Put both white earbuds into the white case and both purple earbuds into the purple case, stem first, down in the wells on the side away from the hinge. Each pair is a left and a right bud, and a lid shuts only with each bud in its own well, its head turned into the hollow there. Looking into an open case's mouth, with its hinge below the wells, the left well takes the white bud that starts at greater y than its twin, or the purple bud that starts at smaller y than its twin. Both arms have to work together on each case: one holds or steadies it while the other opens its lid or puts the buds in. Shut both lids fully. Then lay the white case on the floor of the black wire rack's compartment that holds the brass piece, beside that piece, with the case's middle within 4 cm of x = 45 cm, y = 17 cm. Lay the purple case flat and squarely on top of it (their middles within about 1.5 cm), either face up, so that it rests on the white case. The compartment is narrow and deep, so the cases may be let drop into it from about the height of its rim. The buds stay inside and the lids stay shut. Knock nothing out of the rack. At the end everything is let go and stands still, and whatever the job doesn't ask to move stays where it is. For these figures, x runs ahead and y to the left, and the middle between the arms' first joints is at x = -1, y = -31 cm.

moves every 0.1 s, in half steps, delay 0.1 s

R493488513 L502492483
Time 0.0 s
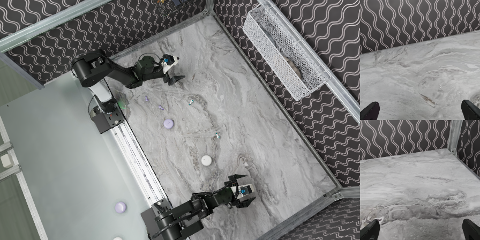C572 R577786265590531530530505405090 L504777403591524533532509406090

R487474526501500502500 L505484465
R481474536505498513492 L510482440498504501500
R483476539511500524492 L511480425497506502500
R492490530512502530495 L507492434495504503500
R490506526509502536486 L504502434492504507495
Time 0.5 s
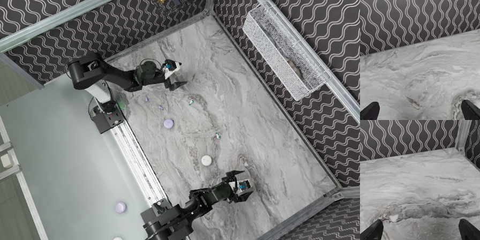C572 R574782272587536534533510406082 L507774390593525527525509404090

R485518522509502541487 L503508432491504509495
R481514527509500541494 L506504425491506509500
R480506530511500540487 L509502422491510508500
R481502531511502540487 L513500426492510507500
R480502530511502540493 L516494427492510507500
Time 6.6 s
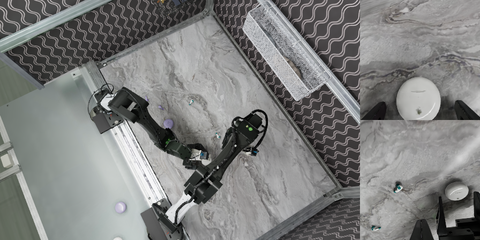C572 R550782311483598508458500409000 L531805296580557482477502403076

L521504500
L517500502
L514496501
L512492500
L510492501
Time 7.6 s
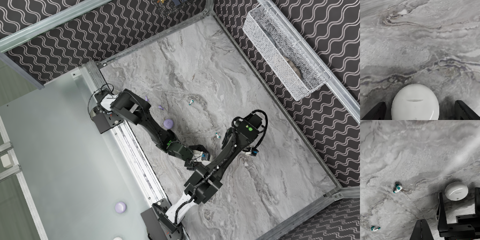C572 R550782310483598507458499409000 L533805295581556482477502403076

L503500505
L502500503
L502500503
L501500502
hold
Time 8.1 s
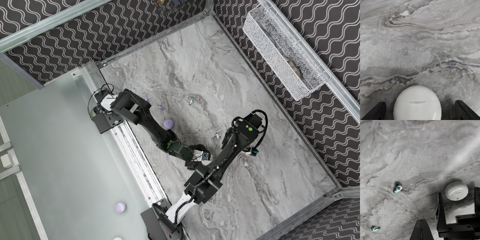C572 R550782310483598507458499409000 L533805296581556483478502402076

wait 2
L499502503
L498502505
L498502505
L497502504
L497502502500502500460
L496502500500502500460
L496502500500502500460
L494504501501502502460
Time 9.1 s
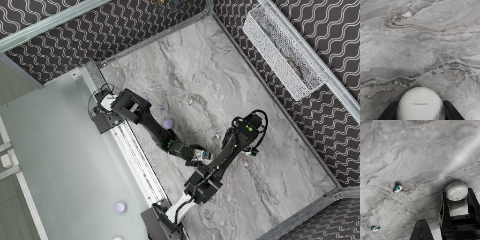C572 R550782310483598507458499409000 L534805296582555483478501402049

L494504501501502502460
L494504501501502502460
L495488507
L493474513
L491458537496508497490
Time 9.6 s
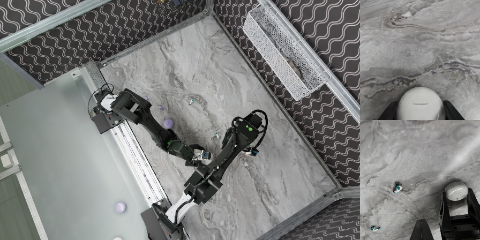C572 R550782310483598507458499409000 L533805296581555482478501402049

L490444560493516492490
L495440553492516491490
R494496517 L504432548487524477490
R487494535 L506428540484534468490
R480486555507510492500 L503430542486542459490
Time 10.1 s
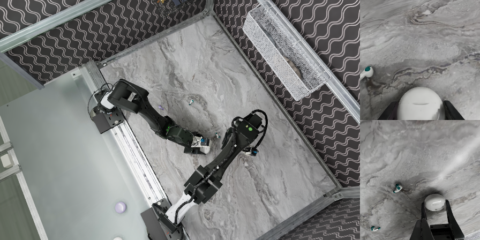C572 R550782312483598508458500409000 L531803312581554475472498404049

R475486567513518486500 L511424544487544452490
R477492566515528482500 L517416534491546443490
R484484562520534475500 L515416523494548439490
R495472565526538469500 L514428522501546440490
R502468570531538465500 L509446525507544443490
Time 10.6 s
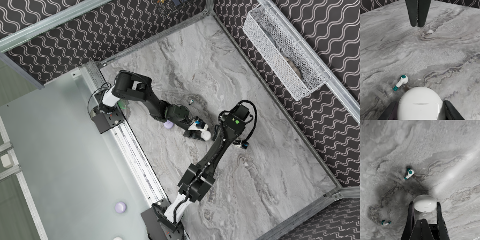C572 R542781322492599515448509415000 L534796326585532457454502411049

R505480578528534468500 L511456528512542443490
R506492577524530473500 L513456527514540447490
R514498561517522481500 L511458512511532455490
R517504543511516487500 L521450504510528460490
R521508529509512491500 L524450498508524466490
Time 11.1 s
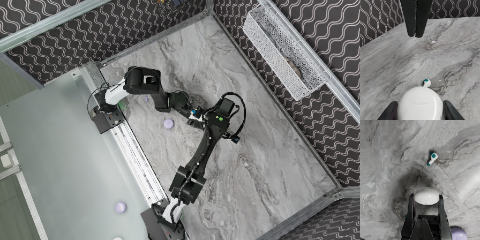C572 R539779333507596526440525424000 L536794336582516446443518420049

R518514524505508493500 L527462499508520473490
R516518521503506494500 L524474505506514478490
R514520517502504495500 L519482505505512484490
R512522514 L519484501503510489490
R512520514 L521482497504508491490
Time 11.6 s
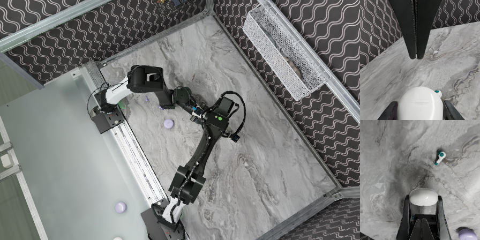C572 R540779334510595528438528427000 L540791338580509440440526424049

R511520512 L523484496502506492490
R511518512 L523490496502506495490
R511520512 L517498497
R509518511 L512500498
R507512508 L508500498
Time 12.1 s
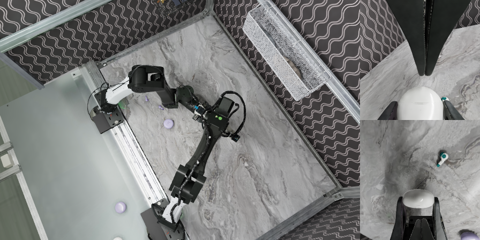C572 R541781335511595528438529427000 L542788338579506439440529425049

R503504505 L510502497
L510500497
R498496501 L510500497
L505502497
L502504499
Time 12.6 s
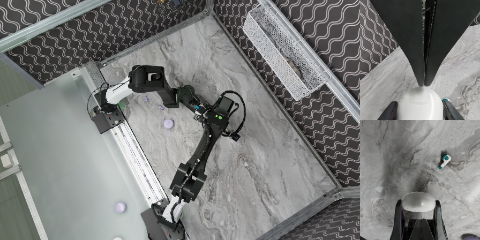C572 R541782336512595528438529427000 L543788338578506438440529426049

L500504500
hold
hold
hold
hold
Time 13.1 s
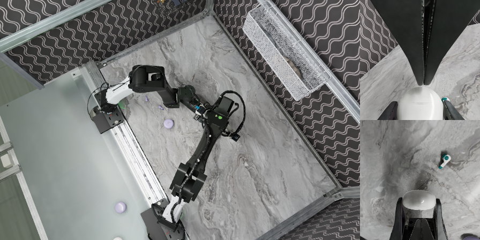C572 R541782336512595528438529427000 L543789338578507438439529426049

R503504501501500502500
R505510502502498503500
R507516505501498506500
R508524507502498508500
R508530507503498510500
R513530507505496509500
R515530506504496507500
R513532502503496505500
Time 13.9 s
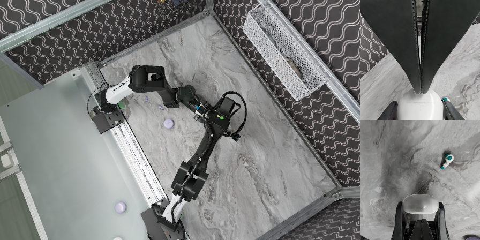C572 R543784337509595530437529428000 L543789338578507438439529426049

R513534499
R514534497
R519534496
R520536495 L501496497
R522540494 L501496497
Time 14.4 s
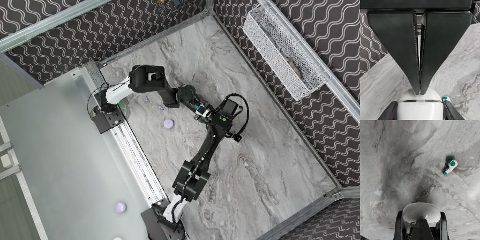C572 R545787336508595531437529428000 L543789338578508438439528426049

R519540496 L500494496
R512538498 L500494496
R509534500499496503500 L500492496
R504530500498496505500 L501490497
R499524503500494504500 L501492497
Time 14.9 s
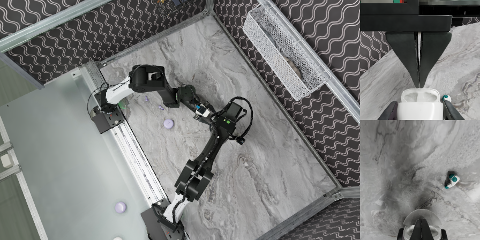C572 R549791335509595530436529428000 L544789339579507439439529426049

R497514502500494504500
R494510501500496504500
R493500499 L499496498
R493490495 L499496498
R494480490 L499496498
R496472484
R498464480
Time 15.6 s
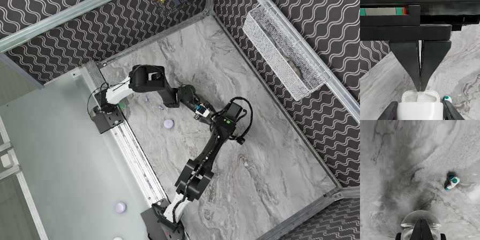C572 R548791335508595529436528428000 L544789339579507439439529426049

R500454479
R502438478503494501500 L498498517
R502422478505492497500 L496500534
R486430499507478492500 L495502560499494503490
R471448518504464486500 L494506588500488504490
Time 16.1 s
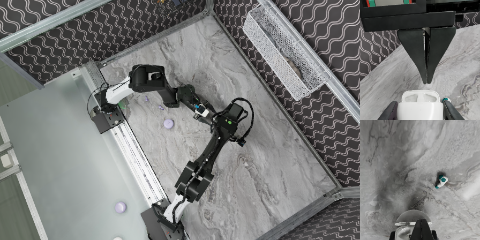C572 R548787331506596527438525426000 L543788341578505438439530427049

R474464519503466489500 L494506575500488504490
R471476526501462486500 L488508573498486505490
R473484526500458484500 L484508573498484505490
R485486522501466486500 L481510561498486505490
R485488527500462484514 L482508574498480505490
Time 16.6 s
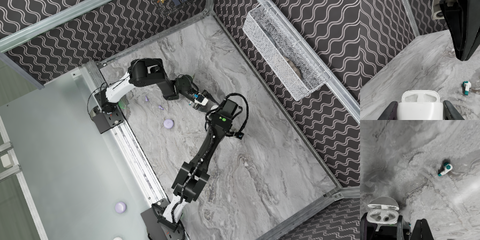C572 R541785335506596528458528414000 L543788356584505445447530421049

R485490531502458483506 L484504582498476505490
R492490530500464484500 L485504568498478505490
R488498532500462484500 L487500579497474504490
R489502534499458482506 L488496585497472504490
R492504527498464485506 L489496575497474504490
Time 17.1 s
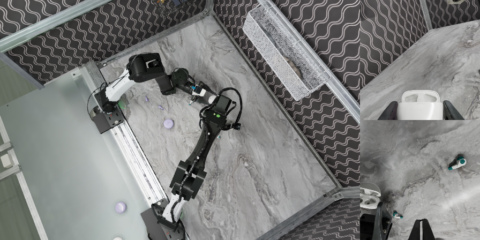C572 R538785339507596529480530407003 L541789368589505455456531416049

R491502533498462485508 L488496585497472504490
R490500535499458482505 L487498587497470502490
R493498529500464484500 L487500574496474505490
R489500529498460485506 L484502582496472505490
R491500533497458483506 L484504587494470506490
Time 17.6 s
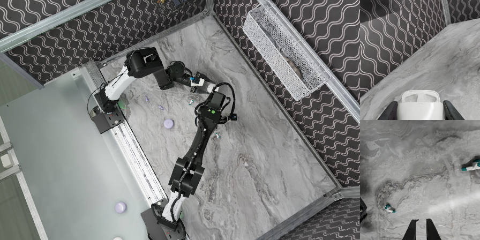C572 R534786343508596528503528404013 L541788383595504468469532410049

R494500531498464485500 L485504575494474506490
R489504529498462485506 L485504584493474504490
R486504528497458483506 L485506588495474503490
R492500527499464487500 L487506576496478505490
R489500534498460485506 L489508579496480505490
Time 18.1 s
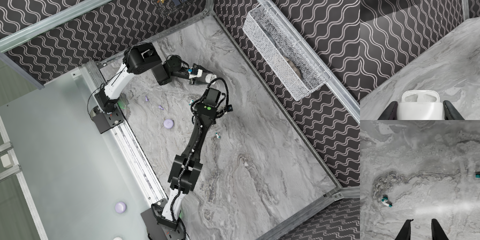C572 R531787347509595528527525407022 L538787397598503481481532407049

R487500535499456482506 L492510580494484506490
R483502539497448479508 L492512576494488506490
R479504540495446480505 L491522565491492509490
R479504544496444477506 L492536539489496513490
R479506540494444478500 L494544517487498514490
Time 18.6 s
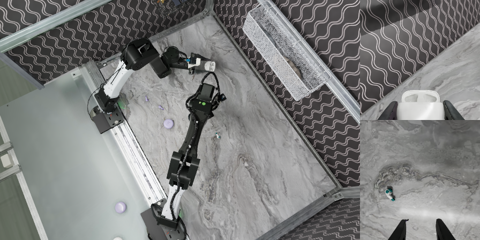C572 R528787354511595530555519419033 L538782409599498488489536407049

R478508538494444478500 L495548507485498515490
R479510540494444478500 L495546507487498514490
R477514541494444478500 L496542509487498514490
R475518541494444478500 L496540509489496513490
R483514530496460484500 L496534509491496512490
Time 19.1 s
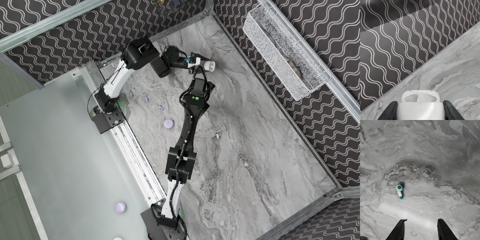C572 R523790361513594531580508441035 L538785409599501487487533406049

R487518526495468487500 L496522509493496508490
R490518524496474489500 L498512508496498505490
R493518525499478489500 L498506505
R491520521498480492500 L499504503
R492514518500484496500
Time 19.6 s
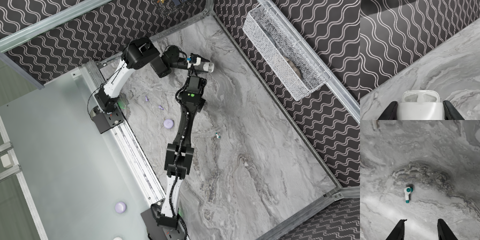C572 R520794364514595530589501455035 L537788410599505488487529405049

R497512520503488496500
R498512517503492498500
R499514519505496497500
R498518517
R497522515
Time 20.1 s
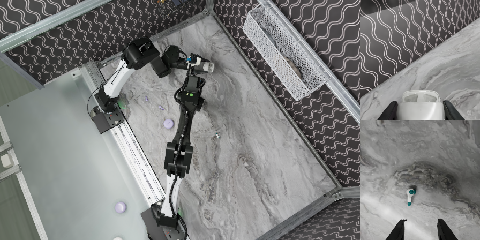C572 R520795366514594531591500458035 L537788410599505488487529405049

R498524508
R498522505
R500520504
R500516504 L500496500
R500516504
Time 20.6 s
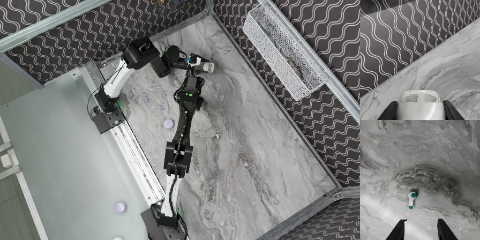C572 R519796367515594532591500458035 L537789410599505488487529405049

R499514503
R498510501
R498506501
hold
hold
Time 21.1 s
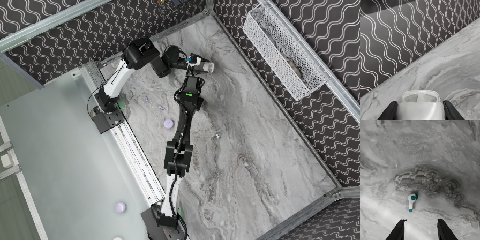C572 R519798367515594531591500458035 L537789410599505488487529405049

hold
hold
R497510506
R496520514499502503500
R496528521501504502500
R494524526503506501500
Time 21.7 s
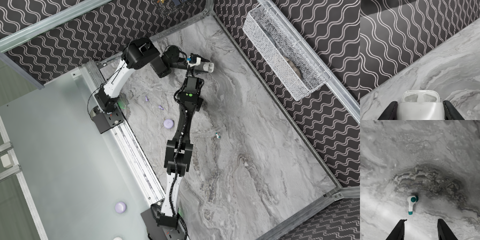C572 R519803368514595529591499459035 L537788410599504488487529405049

R498504524504506500500
R501494527509506500500
R505490525509506500500
R506494519506506499500
R506498519506506499500
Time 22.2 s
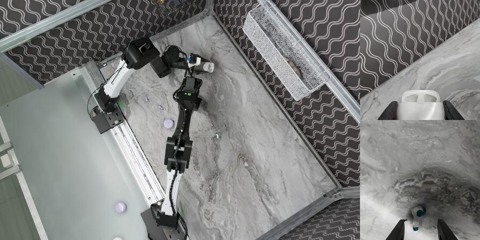C572 R518808370514595529591499458035 L537788410599504488487529405049

R505498518506506499500
R505496518506506499500
R506498519506506499500
R506498515506506499500
R504498511503504498500
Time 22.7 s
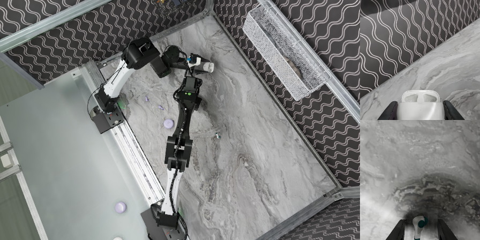C572 R518809372514594530590500457035 L537788410599504488487529405049

R504498507
R505498504
R503498505
R503498505
R504498503
R503498501
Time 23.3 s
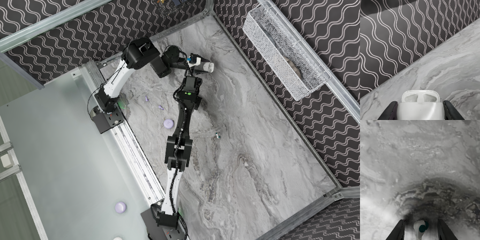C572 R519809373515594531590500457035 L537788410599504488487529405049

hold
hold
hold
hold
R500498500500500500495
R502498499500500500495
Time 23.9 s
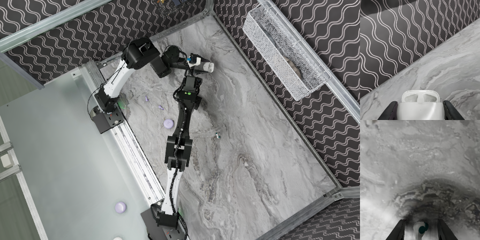C572 R519809373515594531590500456034 L537788410599504488487529405049

R501498497500500500491
R501498497500500500491
R501498497500500500491
R499498498500500500491
R499498498498500501491
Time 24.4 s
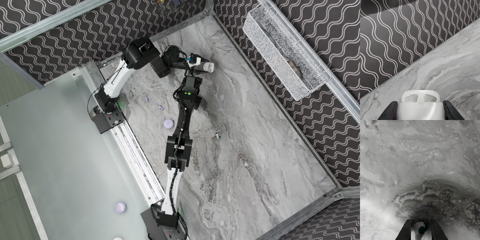C572 R519809373516594531590500456017 L537788410599504488487529405049

R499498498498500501492
R500486488498502501493
R502474478501502502495
R505466451499516503495
R508458424496530505506
